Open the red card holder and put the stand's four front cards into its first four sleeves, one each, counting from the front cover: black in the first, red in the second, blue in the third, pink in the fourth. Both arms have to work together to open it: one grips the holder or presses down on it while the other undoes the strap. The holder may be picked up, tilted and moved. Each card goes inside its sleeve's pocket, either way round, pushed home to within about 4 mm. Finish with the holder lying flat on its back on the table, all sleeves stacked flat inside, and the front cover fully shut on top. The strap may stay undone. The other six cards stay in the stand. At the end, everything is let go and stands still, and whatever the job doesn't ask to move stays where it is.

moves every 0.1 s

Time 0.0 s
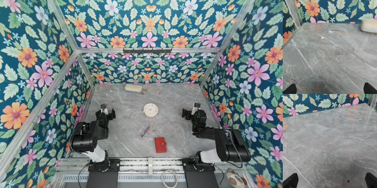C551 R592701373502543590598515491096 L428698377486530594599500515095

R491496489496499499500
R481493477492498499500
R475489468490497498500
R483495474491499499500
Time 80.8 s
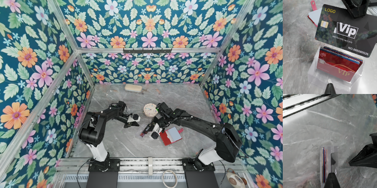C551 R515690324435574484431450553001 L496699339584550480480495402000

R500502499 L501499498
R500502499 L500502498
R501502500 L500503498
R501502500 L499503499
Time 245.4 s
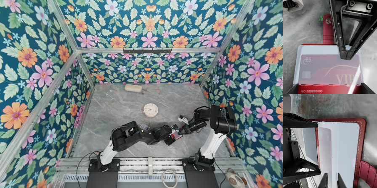C551 R570717331422558477553581523013 L561718333570562535547496412084

R502504500
R502503500
R502503500
R502503500
R502503500
R502503500
R502503500
R501503500
R501502501
R501502500
R501502500
R501502500
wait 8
L500499500500500499505
hold
hold
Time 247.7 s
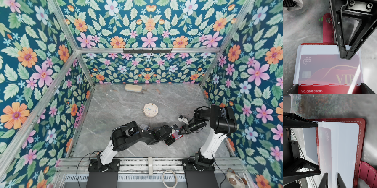C551 R570717331422558477553581523013 L561718332570562535547496412085

hold
hold
L500499500500500499514
L501499500500500499510
L501499500500500499507
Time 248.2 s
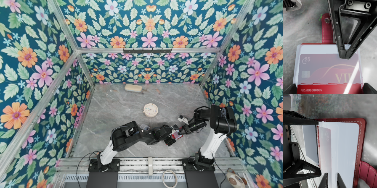C551 R570717331422558477553581523013 L561718332570562534546496411094

hold
hold
hold
L497497500
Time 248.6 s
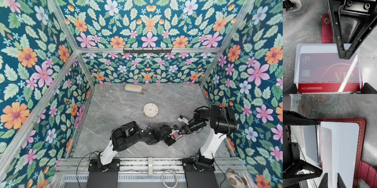C551 R570717331422558477553581523013 L561718332571562534546496411094

L494496498501499498500
L493496498
L493492498
L491491498502499499500
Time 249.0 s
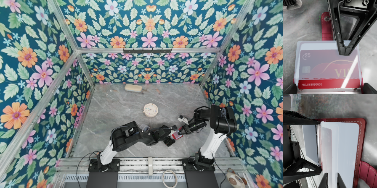C551 R570717331422558477553581523013 L560719332572561534546497411094

L491490498
L493491499502498499477
L495492501501498499477
L496492501501498499466
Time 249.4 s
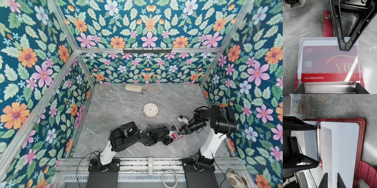C551 R570717331422558477553581523013 L558718331572560535546497411067

L496492500501499500478
L496493500501499500488
L497493500
L497493500
L497493500
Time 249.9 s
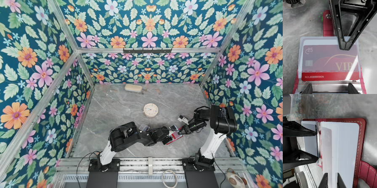C551 R570717331422558477553581523013 L558718331572560535546497411051

L497493501
L498493501
L500495501
hold
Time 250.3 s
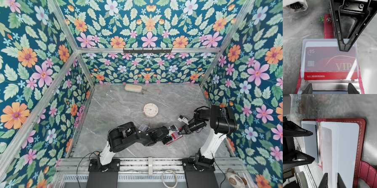C551 R570717331422558477553581523013 L557716331572559536546497411051

hold
hold
hold
hold
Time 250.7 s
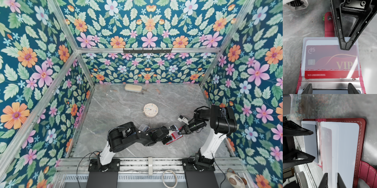C551 R570717331422558477553581523013 L557716331571560536547498412051

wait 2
L503500500499499501500
L504500500498499503500
L506500501497499504500
L509500502497499505500
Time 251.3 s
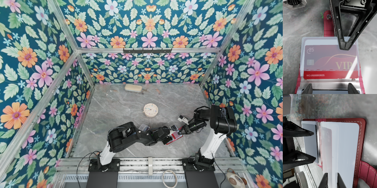C551 R570717331422558477553581523013 L558716331570562536547498412051

R501502499 L506503502498499504500
R501502499 L503508500498499503500
R501503499 L500513499498499503500
R501503499 L500514500498499502500
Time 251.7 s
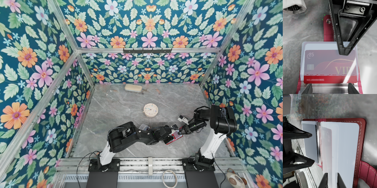C551 R570717331422558477553581523013 L559715331569563536547498412051

R501503499 L501514500
R501503499 L501516500
R501503499 L502516501
R501503499 L503516501
R501503500 L505515502
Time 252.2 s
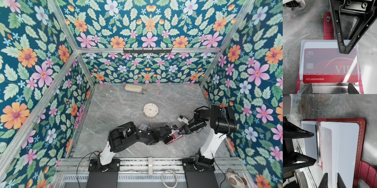C551 R570717331422558477553581523013 L559717331568564535547498412051

R501503499 L507512503
R501503499 L508510504499499499500
R501503499 L508510504
R501503499 L507511503500499499500
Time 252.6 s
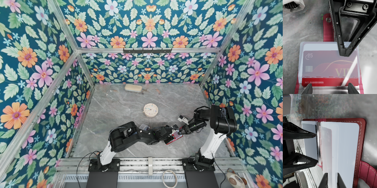C551 R570717331422558477553581523013 L560717332568564535547498412051

R501503499 L507510504
R501503499 L507509504500500498500
R501503499 L508507504501500497500
R501503499 L509507504501500497500
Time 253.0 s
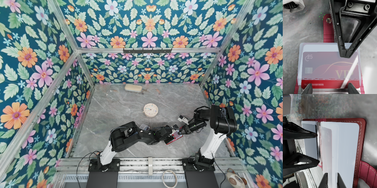C551 R570717331422558477553581523013 L561717332569563536547498412051

R501503499 L508507504501499497500
R501503499 L507508504
R501503499 L506508503
R501503499 L506508503
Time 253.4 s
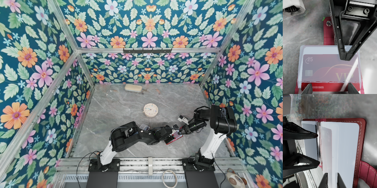C551 R570717331422558477553581523013 L561717333570562536548498412051

R501503499 L505508502
R501503499 L505509502
R501503499 L504508502
R501503499 L503504501
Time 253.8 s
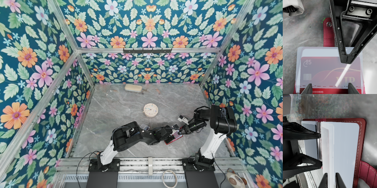C551 R570717331422558477553581523013 L563718333570561537548498412051

R501503499 L501504500
R501503499 L499505499
R501503499 L499504499
R501503499 L499504499
R501503499 L499504500
R501503499 L499504500
R501503499 L499504500
R501503499 L499504499
R501503499 L499504499
R501503499 L498500499499501502500
R501503499 L498497499498501503500
R501503499 L497495499498501503500
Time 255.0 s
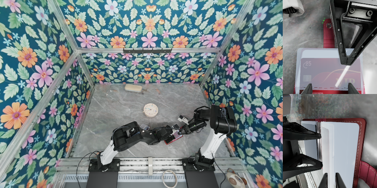C551 R570717331422558477553581523013 L563718333570561537548498412051

R501503499 L496493499498500504493
R501502500 L496490499498501504493
R501502499 L495488499498500505500
L494489500493494503500
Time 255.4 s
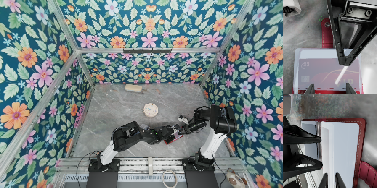C551 R570717331422558477553581523013 L563718333568564535548497412045

R501501499 L494488501488487501500
L494489500484482499500
L494489500482479498500
L493490499481478498500
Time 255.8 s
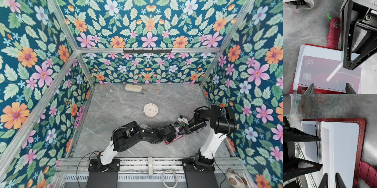C551 R570717331422558477553581523013 L563717334563568537561485422045

L493490499481477498500
L493491499481477498495
L492492499481476498495
L492493499481476498500
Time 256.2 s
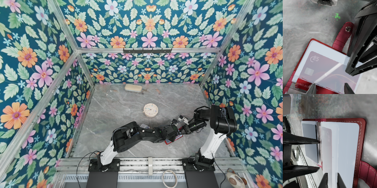C551 R570717331422558477553581523013 L563716335558572538575470441041

L491495499481476499500
L491496499480477500500
L491499498480477500500
L489503498480477501500
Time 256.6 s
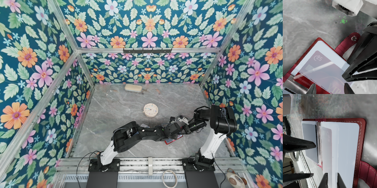C551 R570717331422558477553581523013 L563714337553576537584458466041

L487505497479477501500
L487505496479477502500
L488503497479477501500
L489502497479477501495
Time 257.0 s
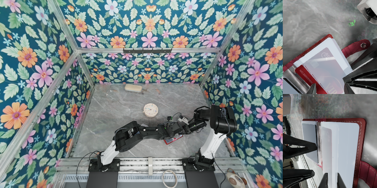C551 R570717331422558477553581523013 L562716337547581534588452493040

L488503496478477501495
L487504495478477501500
L486504495478478501500
L485504497477477501500
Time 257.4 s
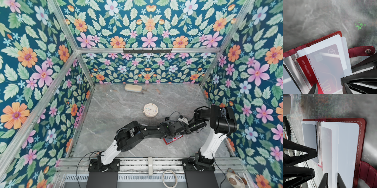C551 R570717331422558477553581523013 L562717336543586529584450521036

L486503498477477501500
L486502498483483502500
L486502497488490503500
L486502496492495504500
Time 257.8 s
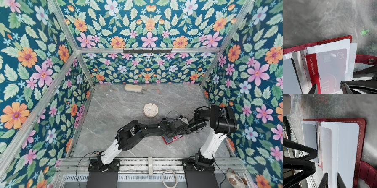C551 R570717331422558477553581523013 L560718336541588524578453540036

L487501497495498504500
L488501498496499504500
L489500499497500504500
L490499499497500503500
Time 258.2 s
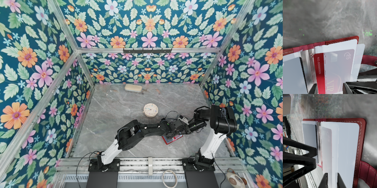C551 R570717331422558477553581523013 L558719335538590522579456543036

L493498500
L497496499
L499495499
L501495499
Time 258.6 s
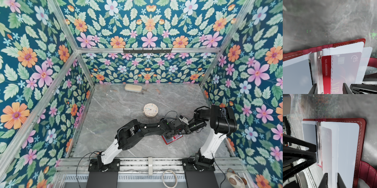C551 R570717331422558477553581523013 L557720335536591520580459544036

L502494500
L502494500
L501495500
L501495500
L502495500
L502495500
L501495500
L501496501
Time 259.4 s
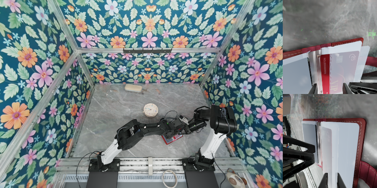C551 R570717331422558477553581523013 L557718335537591520579458544036

hold
hold
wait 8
L501504500
L501505501
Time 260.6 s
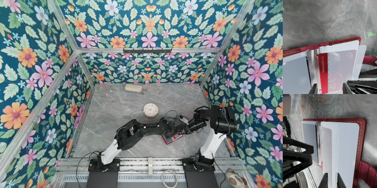C551 R570717331422558477553581523013 L557718336538590521579457544036

R501502499 L501508501
R501502499 L501510501
R501503499 L500511501
R501503499 L500513500
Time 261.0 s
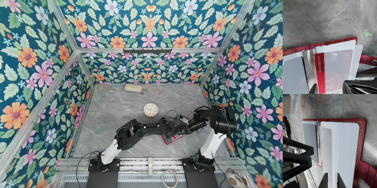C551 R570717331422558477553581523013 L558717336539590521578456544036

R501503499 L499515500
R501503499 L499516500
R501503499 L500516501500500503500
R501503499 L502516502499500503500
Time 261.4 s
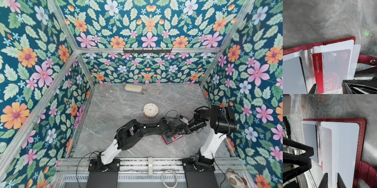C551 R570717331422558477553581523012 L559717336540589522578455543036

R501503499 L504516502499500503500
R501503499 L505516503499500503500
R501503499 L503517502499500504500
R501503499 L501518501498500505500
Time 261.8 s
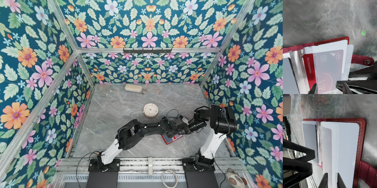C551 R570717331422558477553581523012 L561716337541588522577453543036

R501503499 L500518501498500506500
R501503499 L500518501498500506500
R501503499 L499518501497500507500
R501503499 L498519500497500507500
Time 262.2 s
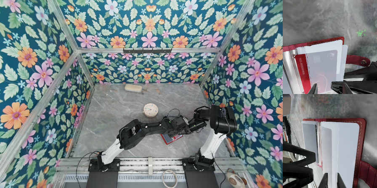C551 R570717331422558477553581523012 L563716338541589522577454543036

R501503499 L496520499497500507500
R501503499 L494521498498500506500
R501503499 L493521498498500506500
R501503499 L494521499498500506500
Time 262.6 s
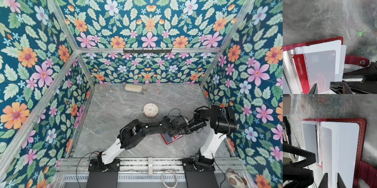C551 R570717331422558477553581523012 L563716338540589522578455543036

R501503499 L494520499498500506500
R501503499 L495518499498500505500
R501503499 L496510499499500503500
R501503499 L499503500
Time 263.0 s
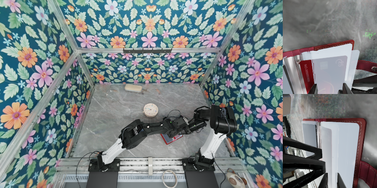C551 R570717331422558477553581523012 L562720338536591520580458544036

R501503499 L499503500
R501503499 L499503500
R501503500 L499503500
R501503499 L499503500
R501503499 L499503500
R501503499 L499503500
R501503499 L499503500
R501503499 L499503500
R501503499 L499503500
R501503499 L499502500
R501503499 L495501498500500500500
R501503499 L491499497501500499500
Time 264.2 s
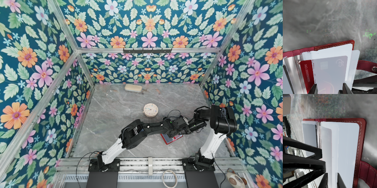C551 R570717331422558477553581523012 L562720338537591520580458544036

R501503499 L489500495
R501503499 L487500494
R501503499 L486499494
R501503499 L484499493
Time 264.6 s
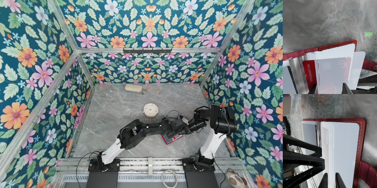C551 R570717331422558477553581523012 L561720337539590521578456543036

R501503499 L486500493
R501503499 L488501494
R501503499 L489503495
R501503499 L489504495
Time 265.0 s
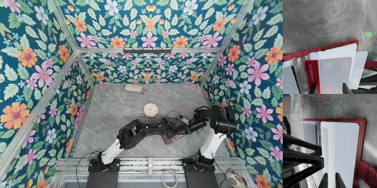C551 R570717331422558477553581523012 L560721337539589522578455543036

R501503499 L489506495
R501503499 L489507495
R501503499 L489507495499500503500
R501503499 L489507495499500503500
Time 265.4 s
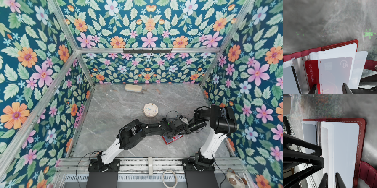C551 R570717331422558477553581523012 L560721337540589522578455543036

R501503499 L489507495499500503500
R501503499 L489507495499500503500
R501503499 L489507495499500503500
R501503499 L489507495498500503500
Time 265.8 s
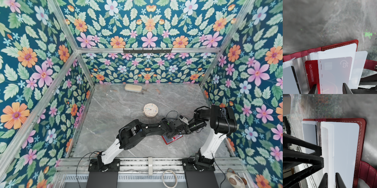C551 R570717331422558477553581523012 L560721337540589522578454543036

R501503499 L489507495498500503500
R501503499 L489507495498500503500
R501503499 L489507495498500503500
R501503499 L489507495498500503500
R501503499 L489507495498500503500
R501503499 L489507495498500503500
R501503499 L489507495498500504500
R501503499 L492506496498500503500
R501503499 L495505498498500503500
R501503499 L498505499499500503500
R501503499 L501504500499500503500
R501503499 L502504501499500503500
R501503499 L503503502
